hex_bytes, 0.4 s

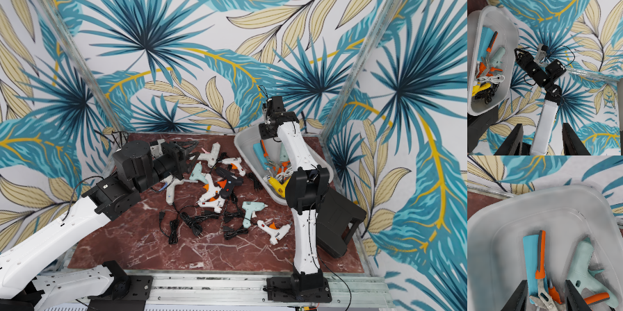R 167 644 646, 0 81 58, 98 -13 18, 37. L -109 457 387, 65 19 74, -1 -97 26, 37. Camera 832, 1 78 62, 100 -1 0

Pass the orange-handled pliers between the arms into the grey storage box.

7F77F48228047F97FF978800800800800800800971
